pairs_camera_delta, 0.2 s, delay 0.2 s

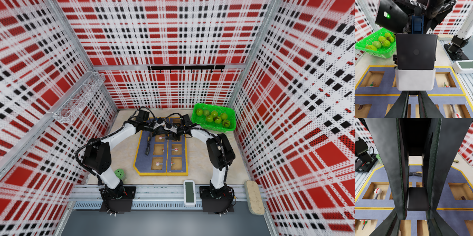R -72 128 860, -87 32 37, -1 -76 65, 42. L -79 91 821, 92 26 31, 0 76 -64, 15. Camera 892, -1 -65 -76

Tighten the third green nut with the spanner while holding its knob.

R: position x=-6 y=-7 z=-2 rotation rx=+0.5 ry=-0.1 rz=+0.7 grip=+1 | L: position x=+0 y=+0 z=+0 rotation rx=-0.1 ry=+0.0 rz=+0.0 grip=-15
